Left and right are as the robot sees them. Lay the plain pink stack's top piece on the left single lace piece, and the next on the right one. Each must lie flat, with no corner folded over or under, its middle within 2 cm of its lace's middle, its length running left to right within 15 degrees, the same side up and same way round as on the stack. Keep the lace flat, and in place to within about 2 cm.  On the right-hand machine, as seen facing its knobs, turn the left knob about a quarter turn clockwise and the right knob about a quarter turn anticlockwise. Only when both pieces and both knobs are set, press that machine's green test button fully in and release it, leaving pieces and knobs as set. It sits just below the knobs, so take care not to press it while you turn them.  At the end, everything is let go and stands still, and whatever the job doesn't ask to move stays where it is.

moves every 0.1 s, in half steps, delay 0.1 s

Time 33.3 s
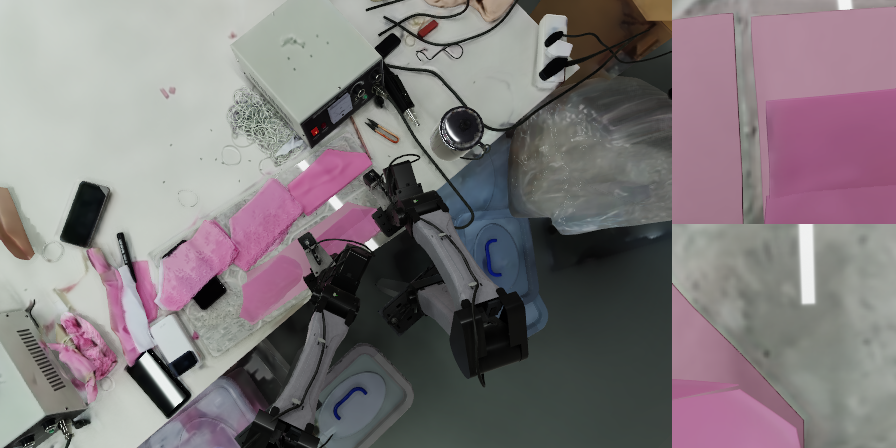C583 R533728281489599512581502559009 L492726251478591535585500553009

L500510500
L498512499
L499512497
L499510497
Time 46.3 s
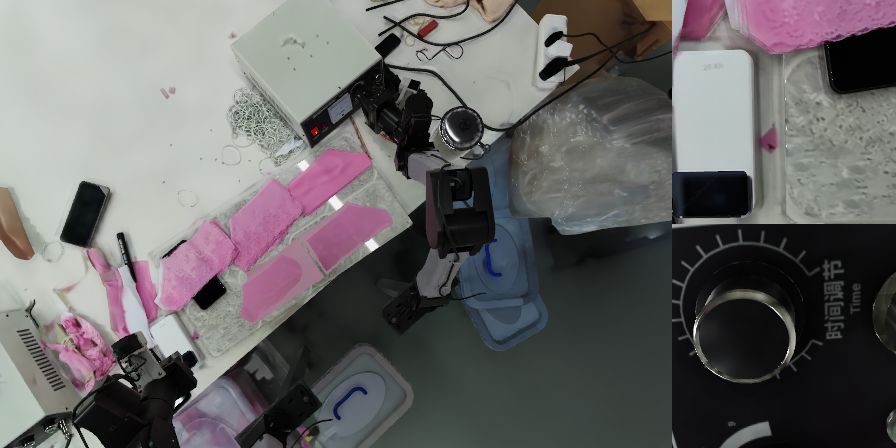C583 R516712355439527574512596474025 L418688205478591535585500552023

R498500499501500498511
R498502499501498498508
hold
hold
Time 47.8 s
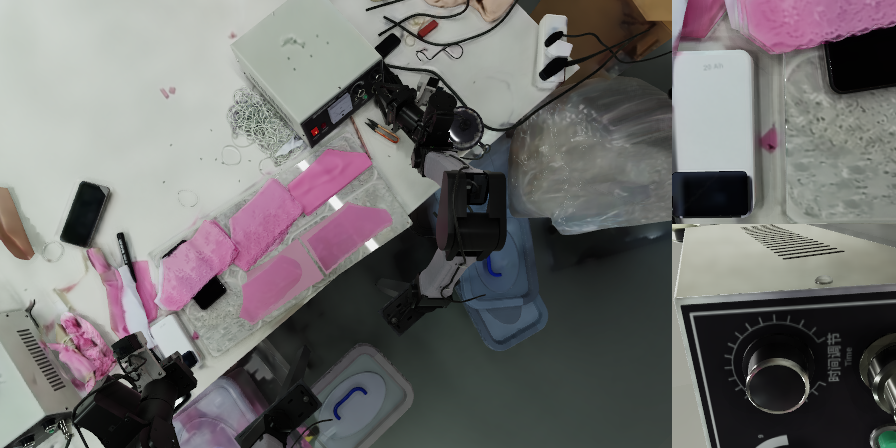C583 R527708356438525575512597477035 L418688205478591535585500552023

R526508511493496501500
R521520504491498500500
R513524502488498501500
R505522503491500500500
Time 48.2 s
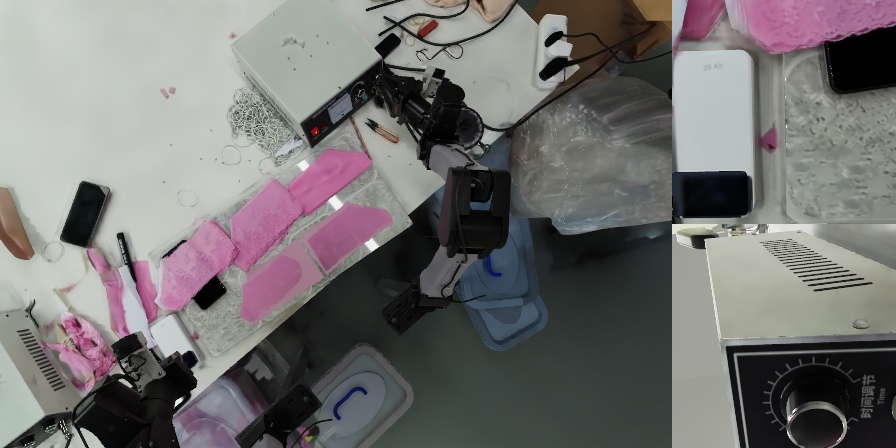C583 R529707359437524574512597478035 L418688205478591535585500552023

R503518508493500501500
R500518509494500499500
R501516507494500499500
R503512504494502499500
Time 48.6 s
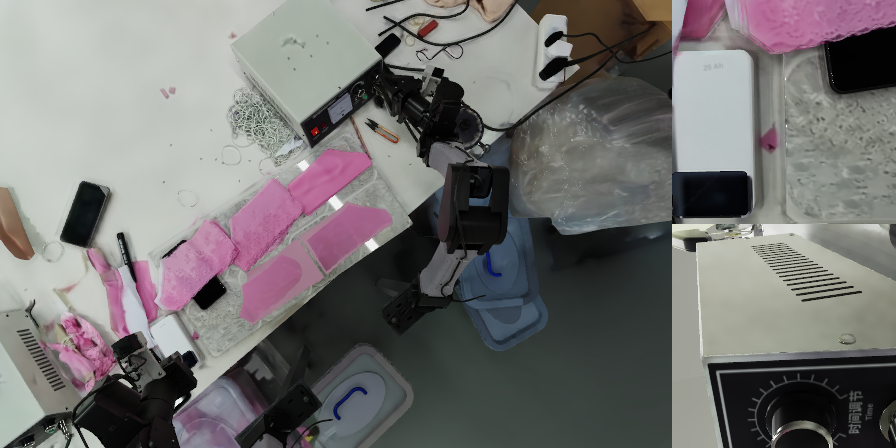C583 R530708360437525574512597478035 L418688205478591535585500552023

R504512500494502499500
R504512497493502501500
R504512497493502501500
R504512497493502501500
R504512497494502499500
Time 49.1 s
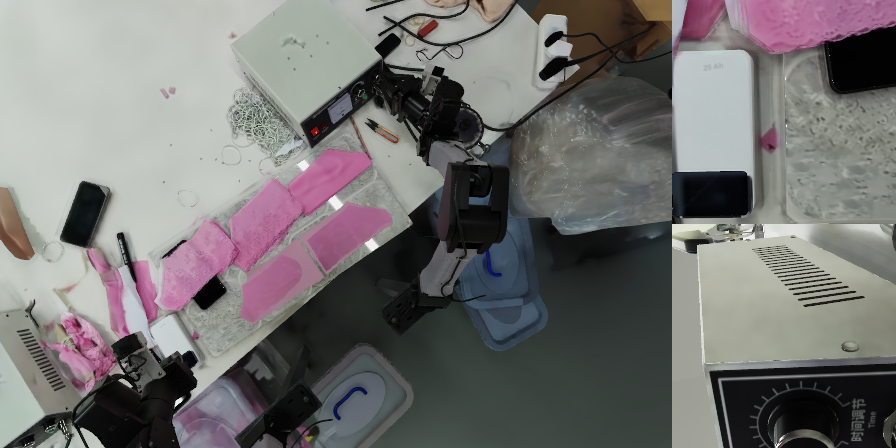C583 R530708361437525574512597478035 L418688205478591535585500552023

R504510497494502499500
R503508499
R504504500
hold
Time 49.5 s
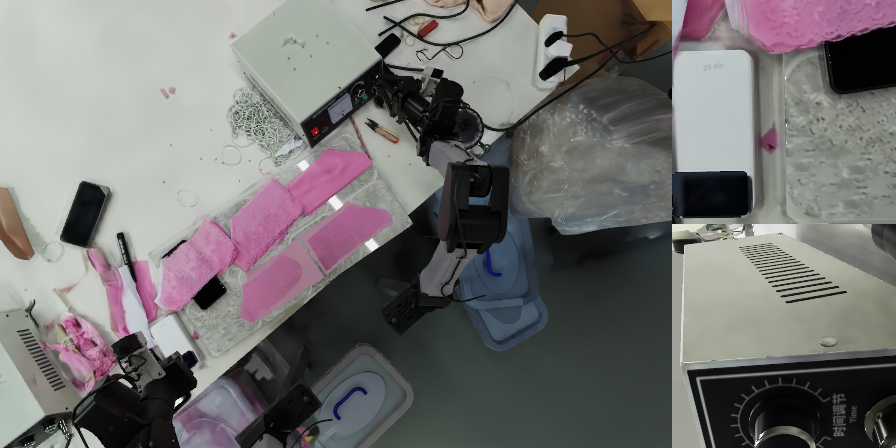C583 R530710360437527573512596475035 L418688205478591535585500552023

R504498502
R504498502
R504496502
R502496501
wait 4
R500500509
R499502515
R499502515
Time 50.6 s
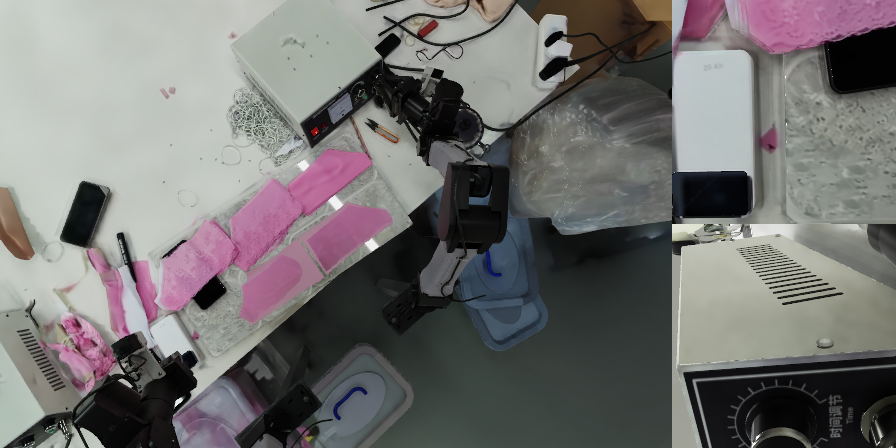C583 R530709361437527573512596475035 L418688205478591535585500552023

R497512514
R492518512
R491518509
R487516509
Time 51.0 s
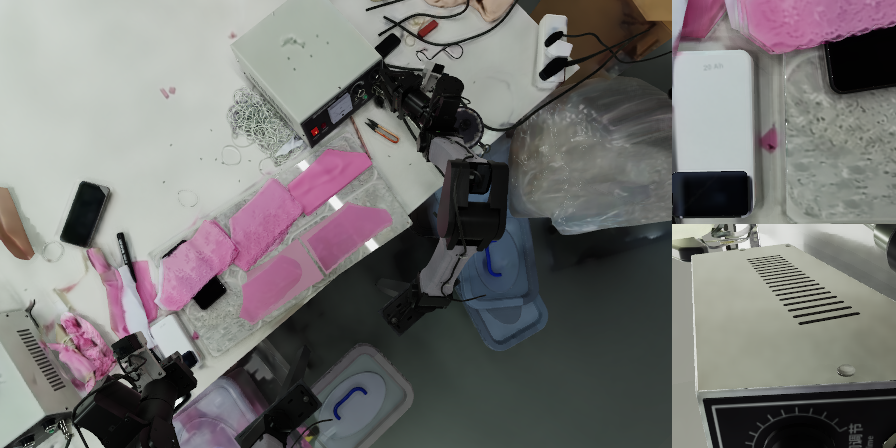C583 R530709363438526574512596476035 L418688205478591535585500552023

R482514509
R482514509
R487514504
R490514502
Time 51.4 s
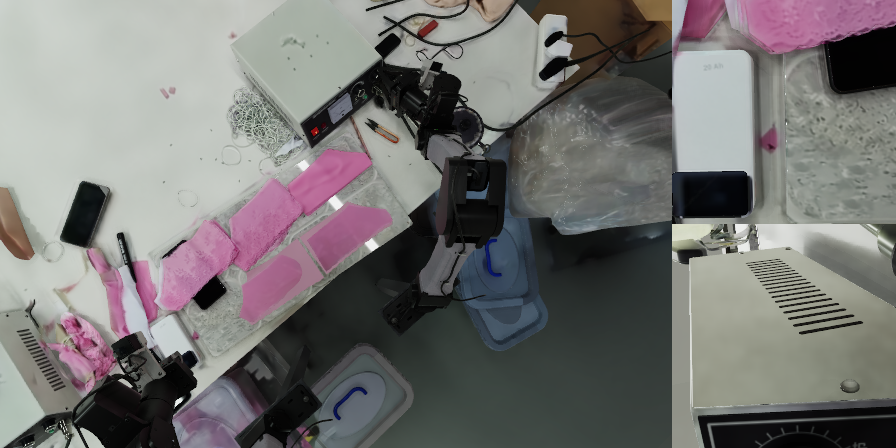C583 R529709365438526574513596476035 L418688205478591535585500552023

R491512500496498503478
R491512500496498503478
R492506503499498502488
R492502503501498503492
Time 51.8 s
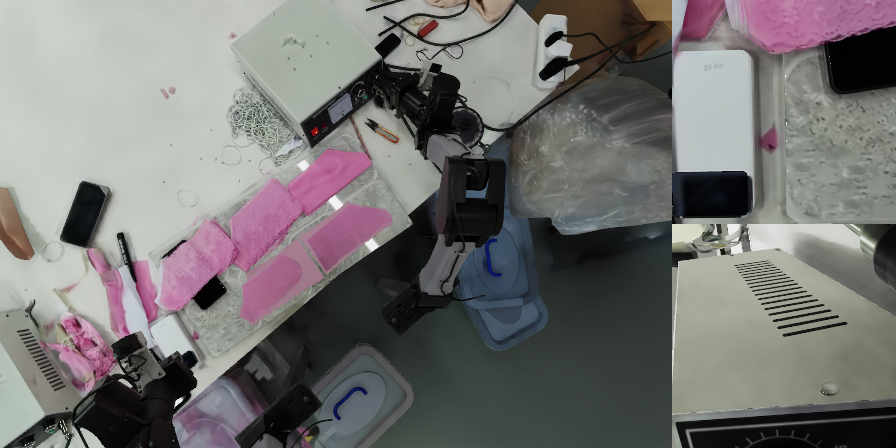C583 R529711365438528574513596474022 L418688205478591535585500552023

R492502503501498503492
R492502503501498503491
R492502503519490480490
R492502503537484458490
R492502503564472427490
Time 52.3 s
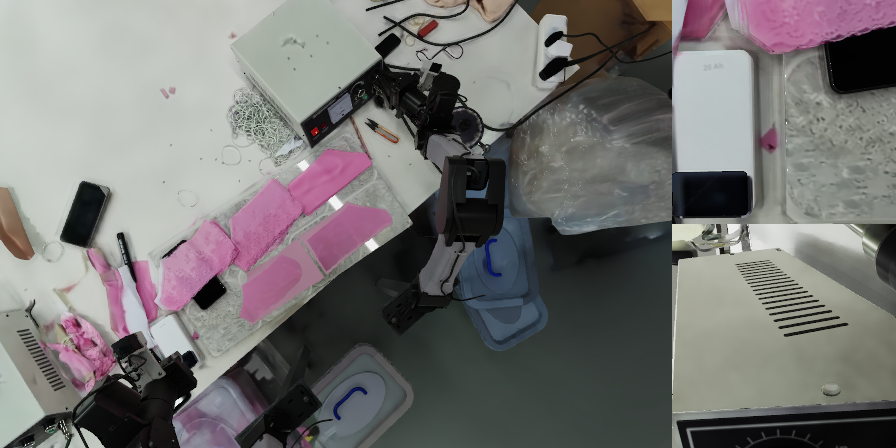C583 R529711365438528574517596478022 L418688205478591535585500552023

R492502503583464403490
R491504500595460387490
R491506500601458381490
R494508499602458379490
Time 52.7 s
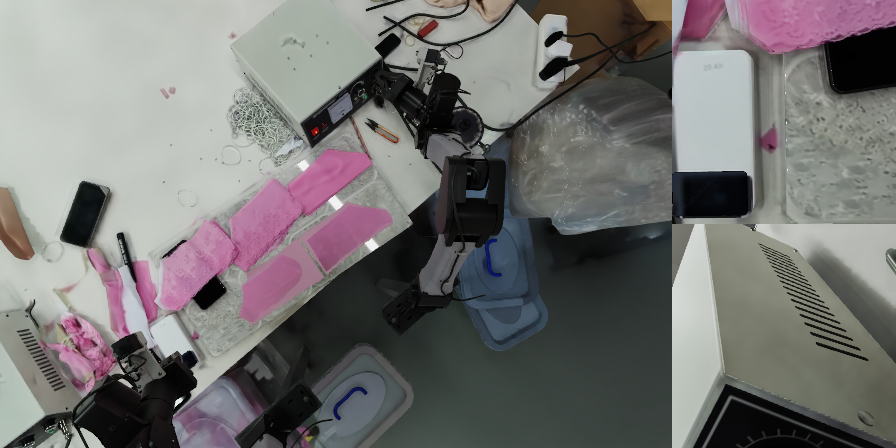C583 R529710365437527573556581518022 L418688205478591535585500552023

R494510499599460380490
R496512500584466397490
R498514499570474414490
R500514500544484444490
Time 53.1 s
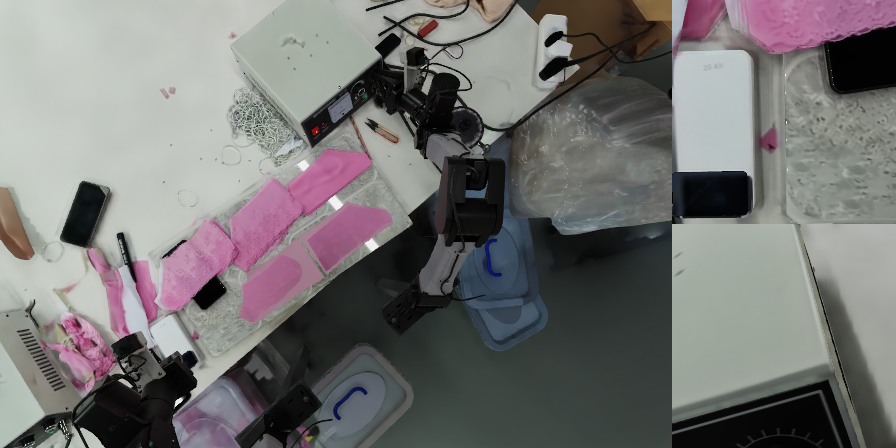C583 R528709365436526573577526558022 L418688205478591535585500552023

R500516500524492465490
R502516501512498481490
R502516501505500489490
R502516501501502494490
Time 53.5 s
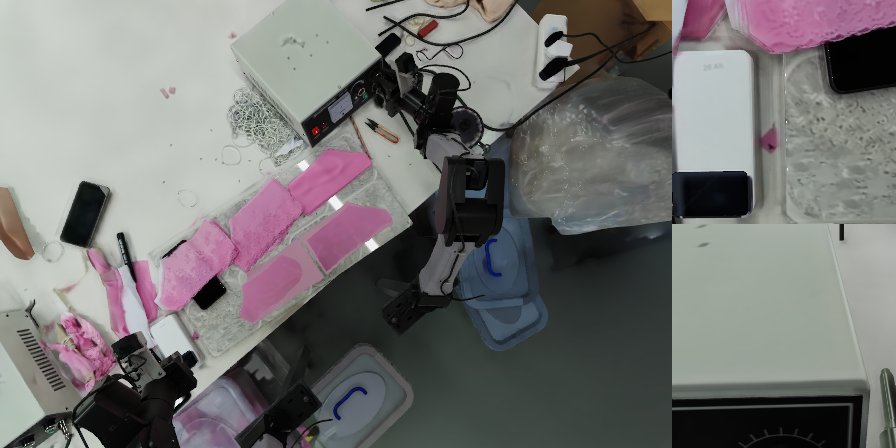C583 R527709365436525572575504565022 L418688205478591535585500552023

R504514502
R502514501
R504514502
R504514502
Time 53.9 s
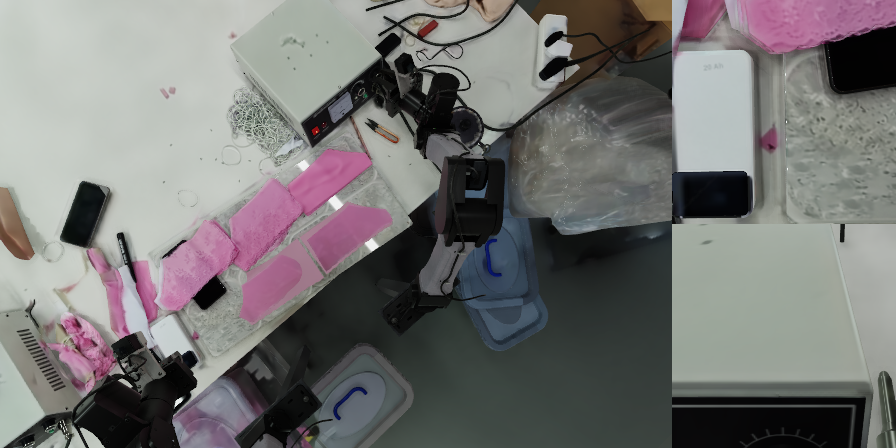C583 R527709365436525572575501566022 L418688205478591535585500552023

R504514502
R504514502
R504514502
R504514502
R504514502496504498514
R504514502496504498514
R502514501496504500510
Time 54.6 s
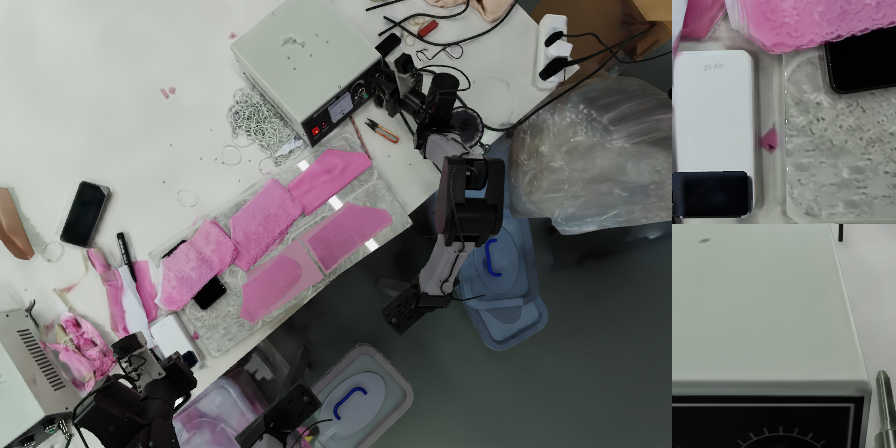C583 R528710365437526573576501565029 L418688205478591535585500552023

hold
R496492496
R496490494
R508482484
R521474472
R522474453501498503491
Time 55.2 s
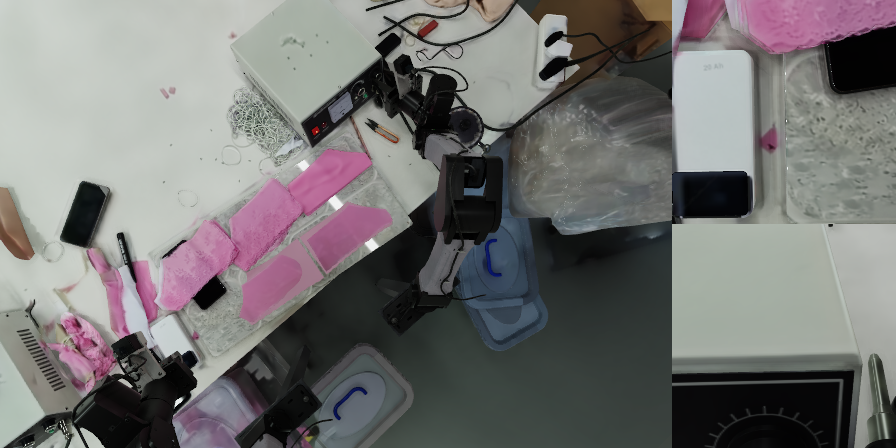C583 R528712365439528574577501564034 L418688205478591535585500552023

R519466436501496503491
R500474437505496503477
R482482446510494503481
R474492458513494502492
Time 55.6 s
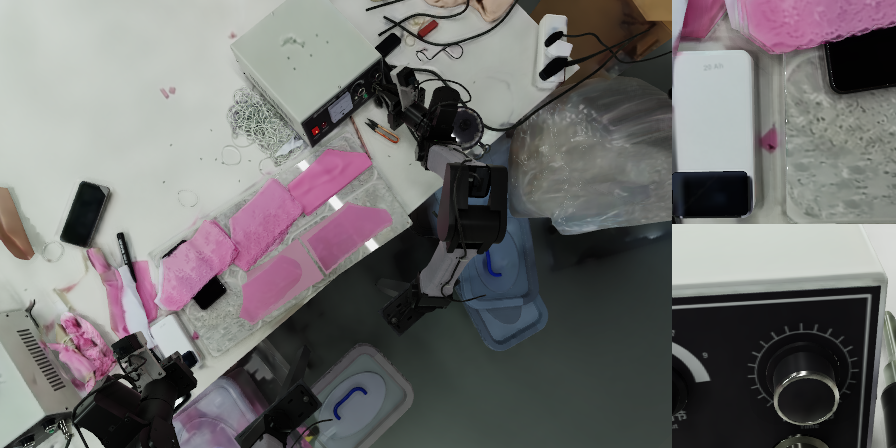C583 R530715357439532573578505562011 L418688205478591535585500552023

R476494477513496502494
R477496488513496502494
R482502495511498501500
R490512497506500501500
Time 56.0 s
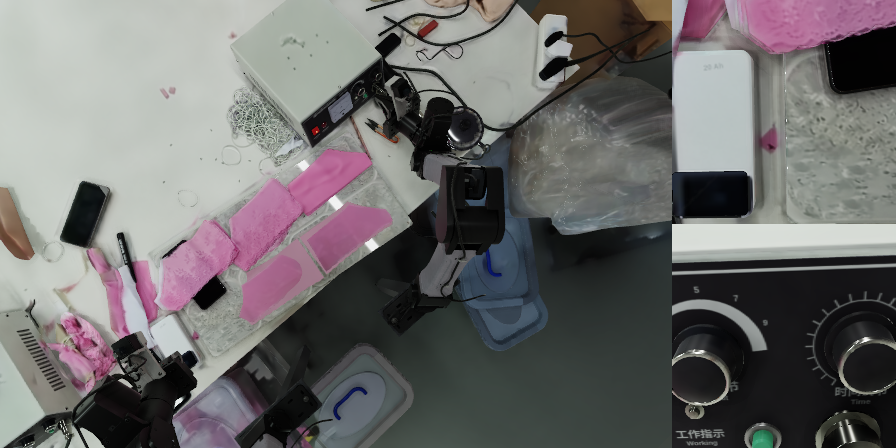C583 R527716354438529573577502564000 L418688205478591535585500552023

R496516496
R492514498
R490512502
R486512506
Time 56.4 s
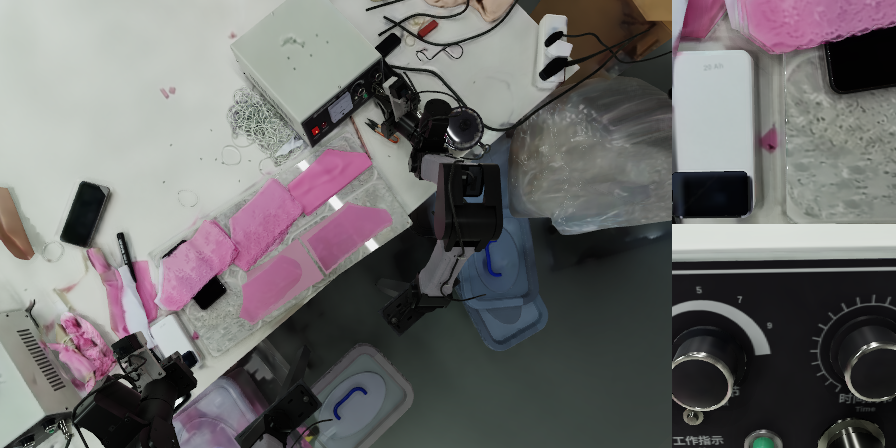C583 R526717354438528574577501564000 L418688205478591535585500552023

R486510511
R488500514
R490492515505500503500
R494488512507500504500
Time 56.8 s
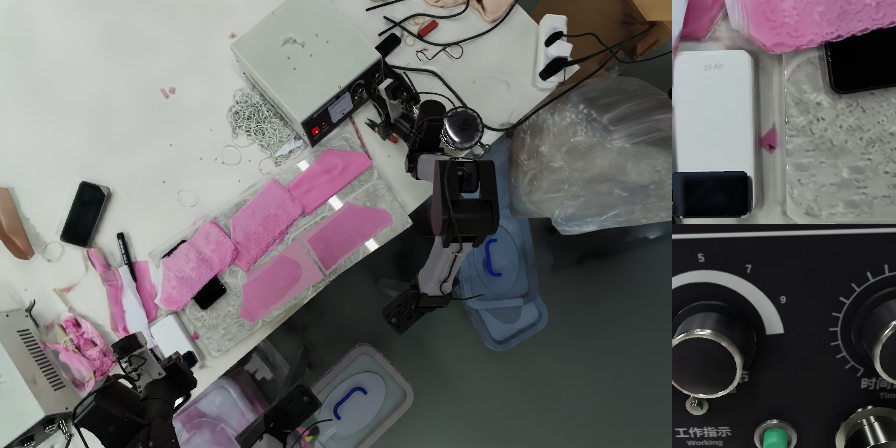C583 R524720354438530573577502564000 L418688205478591535585500552023

R495490509505500503500
R496490507504500504500
R496490507
R496490507
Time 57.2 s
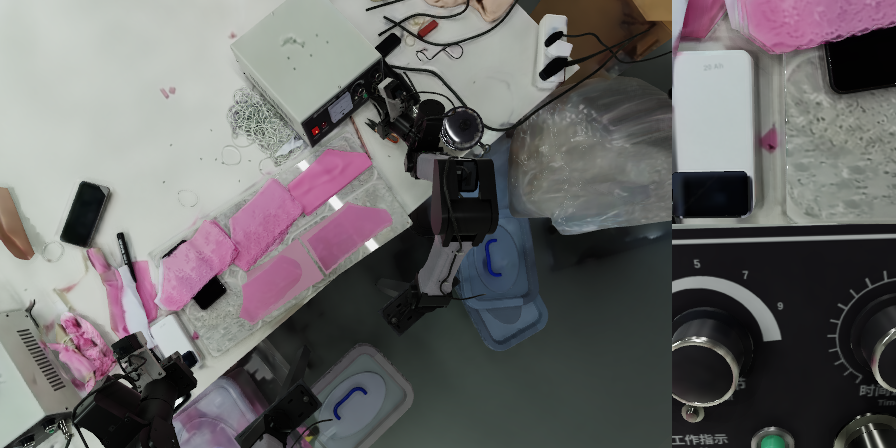C583 R524720355439529573577502564000 L418688205478591535585500552023

R495490506
R496492504
R497494501
hold
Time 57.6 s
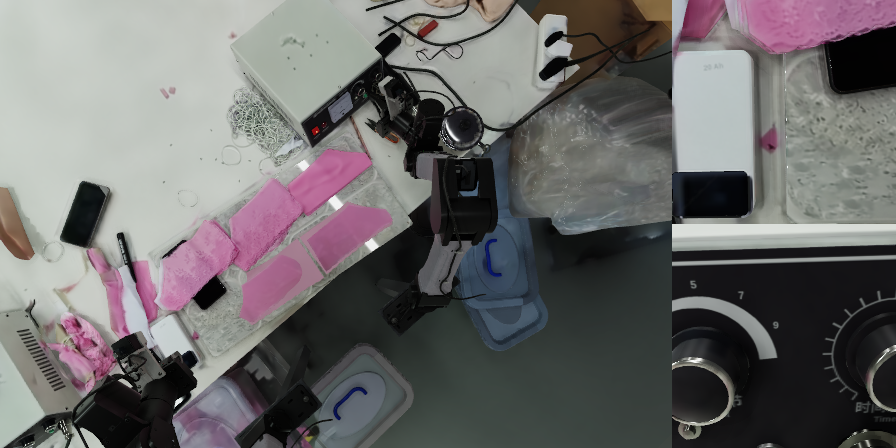C583 R524719356438527574577502564000 L418688205478591535585500552023

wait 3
R496508498
R492512498500496500500
R490516497
R486516497
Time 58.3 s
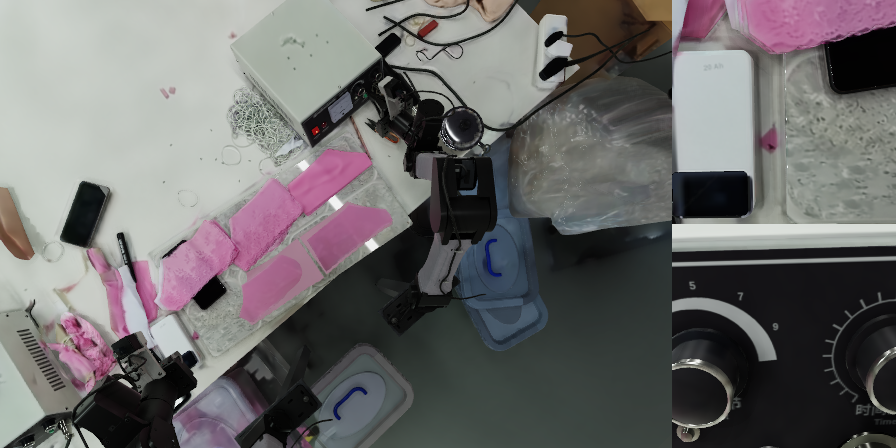C583 R523720356438527574577502564000 L418688205478591535585500552023

R488508496
R490504497
R492502498
R492502498
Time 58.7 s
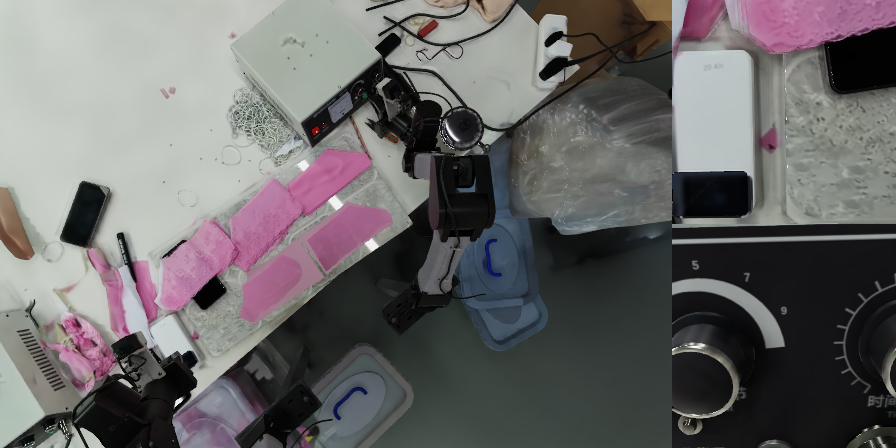C583 R523721356438527574577501564000 L418688205478591535585500552023

R493502496
R493502496
R495502497
R496502498
R496502498
hold
R495504502
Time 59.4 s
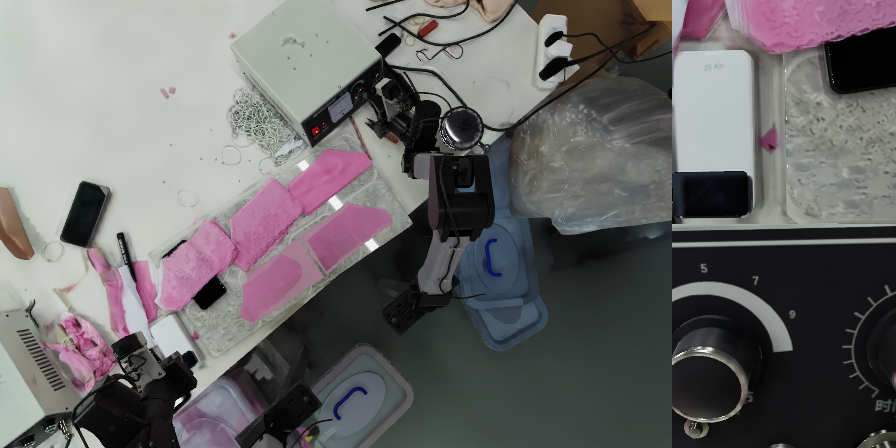C583 R522721356438527573576501564000 L418688205478591535585500552023

R493504505
R491504509
R491504509
R492502512
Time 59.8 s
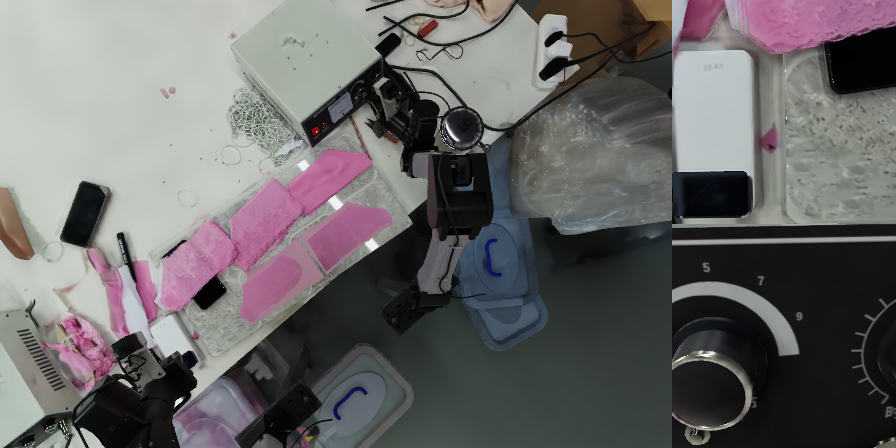C583 R521722357437527573576501565000 L418688205478591535585500552023

R489504512
R491502509
R491502509
R492504507
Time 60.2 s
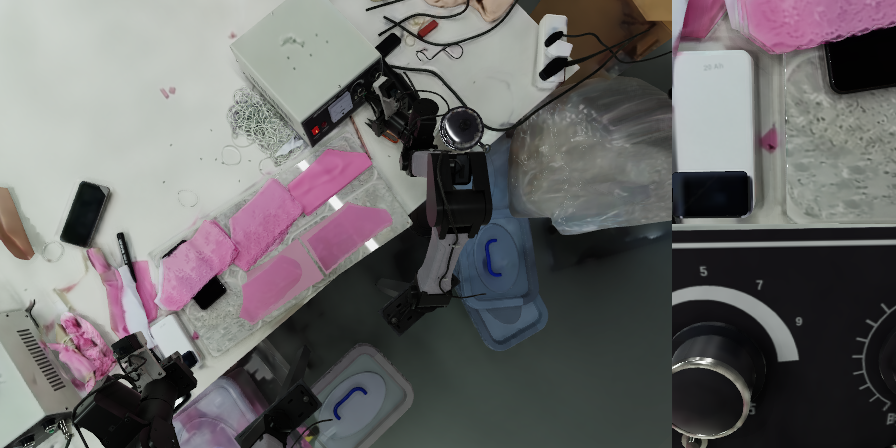C583 R521722357437526573576501565000 L418688205478591535585500552023

R492504507
R492504507
R492504507
R492504507
R492504507
R493504505
R493504505
R493504505
R493504505
R493504505
R506498492
R519492476
R533468456498500499517
R548446437498500499517
R549428435498500499526
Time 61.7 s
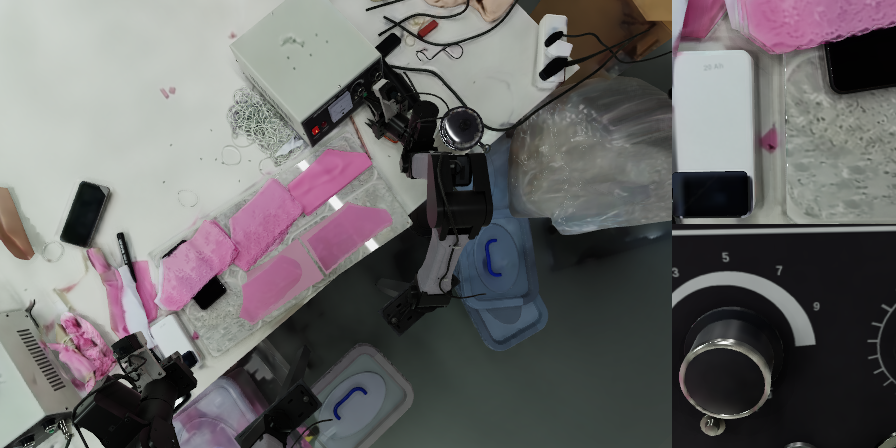C583 R521721354436527572575502566010 L418688205478591535585500552023

R548422446501500498514
R532448463499500497507
R522476473
R517496479
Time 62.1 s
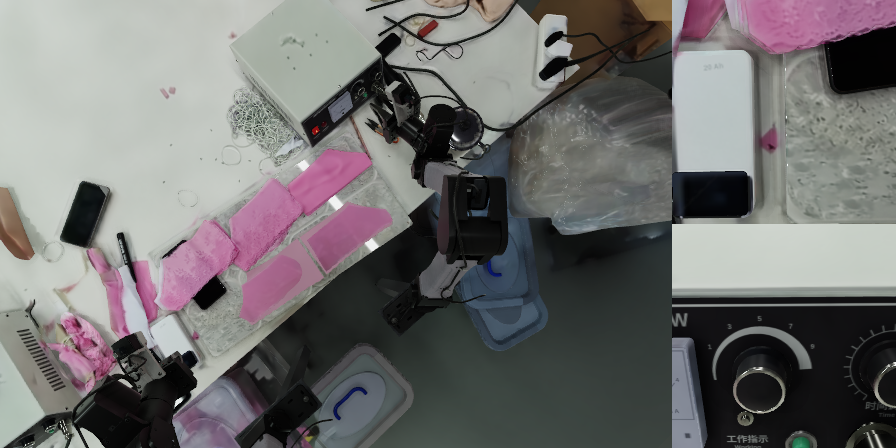C583 R526711349435525572575501567029 L418688205478591535585500552023

R518500482
R519494485
R519492485
R515488488
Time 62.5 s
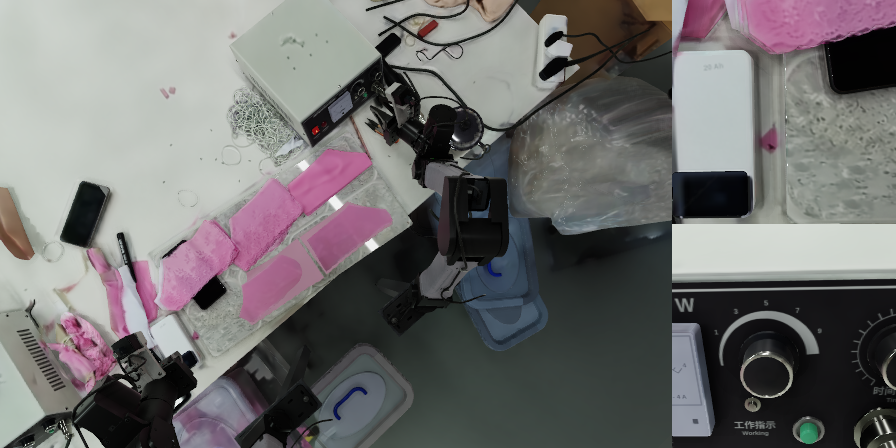C583 R526712348435527571575503567029 L418688205478591535585500552023

R510486494
R504490497
hold
hold
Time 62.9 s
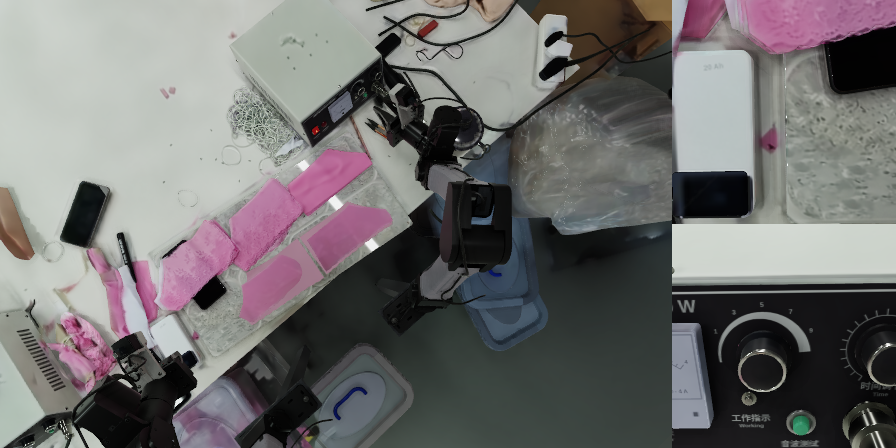C583 R528710346436527572575502566029 L418688205478591535585500552023

hold
hold
hold
hold
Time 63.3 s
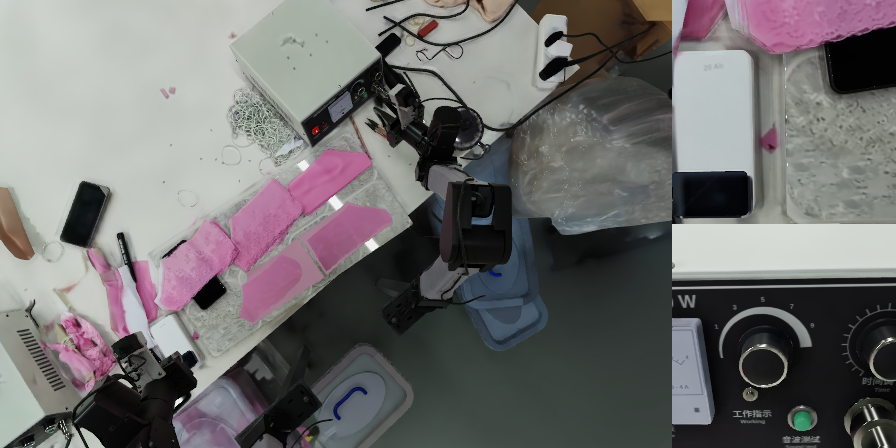C583 R528711346436528572575502566029 L418688205478591535585500552023

hold
hold
hold
hold
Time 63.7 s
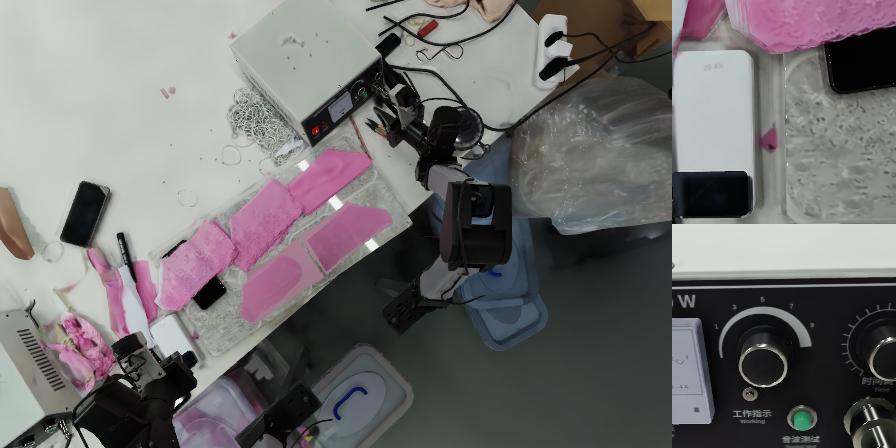C583 R528711346436528572575502566029 L418688205478591535585500552023

hold
hold
hold
hold
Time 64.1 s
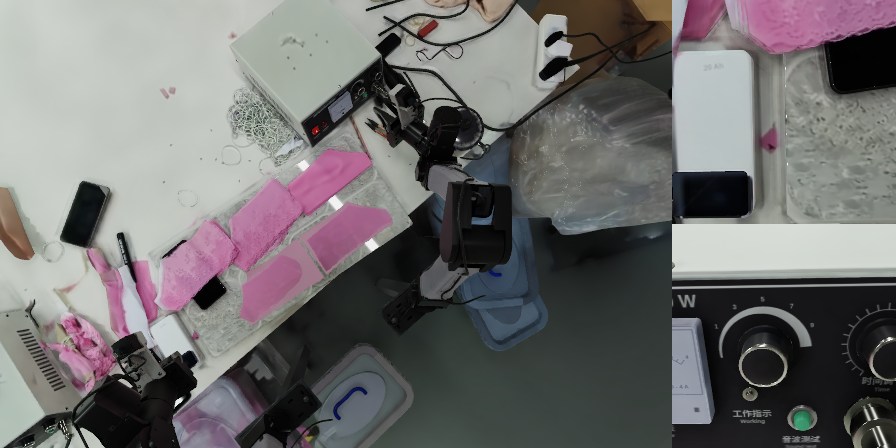C583 R528711346436528572575502566029 L418688205478591535585500552023

hold
hold
hold
hold
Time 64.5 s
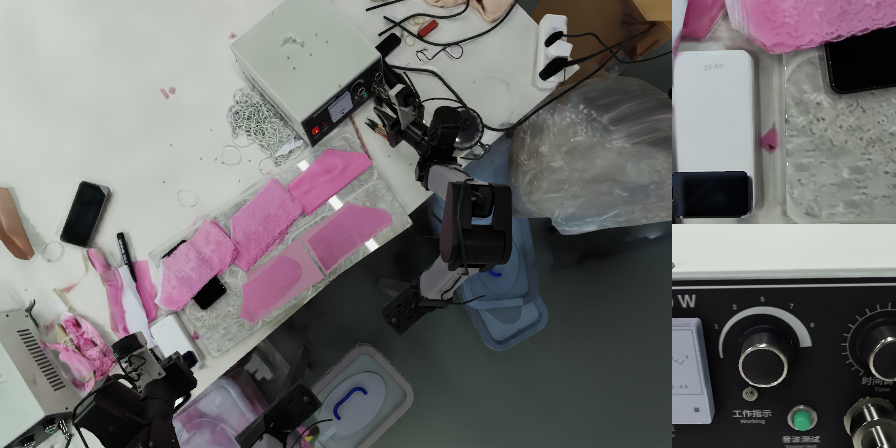C583 R528711346436528572575502566029 L418688205478591535585500552023

done
